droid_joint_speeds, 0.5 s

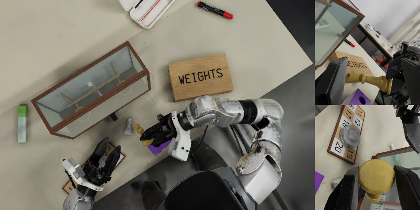R joints -38 -49 22 -41 3 9 57, 207 19 175, 12 87 -47, 56 33 76, 30. L joints -9 40 31 -25 -93 66 -28, 241 103 207, 47 -88 8, -68 -30 67, 49. Camera 151 26 952, 15 -10 -98, -54 -84 0

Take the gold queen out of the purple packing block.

[-0.06, -0.01, 0.07, 0.13, -0.50, -0.60, -0.19, 0.70, -0.03, -0.05, 0.04, 0.00, 0.02, 0.07, 0.01, 0.41]
